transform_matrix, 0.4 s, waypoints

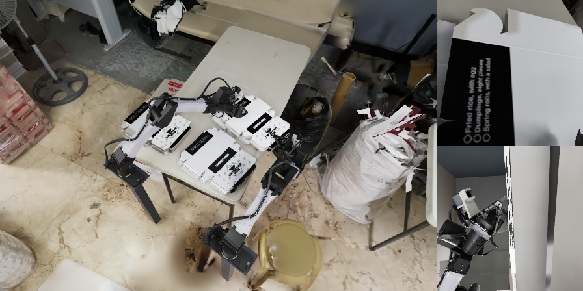R 569 -183 27, 27 96 -4, -4 -3 -100, 51. L 626 67 39, 72 -35 -60, -19 -93 31, 92. Camera -232 -437 1178, 44 33 -83, 60 -80 -1
right matrix: 0.961 -0.042 0.272 0.569 -0.273 -0.031 0.962 -0.183 -0.032 -0.999 -0.041 0.027; gripper: 0.051
left matrix: 0.668 -0.193 0.719 0.626 0.105 -0.932 -0.348 0.067 0.737 0.308 -0.602 0.039; gripper: 0.092

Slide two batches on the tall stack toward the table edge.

right matrix: 0.961 -0.042 0.272 0.569 -0.273 -0.031 0.962 -0.183 -0.032 -0.999 -0.041 0.028
left matrix: 0.673 -0.199 0.712 0.622 0.098 -0.930 -0.353 0.069 0.733 0.307 -0.607 0.043
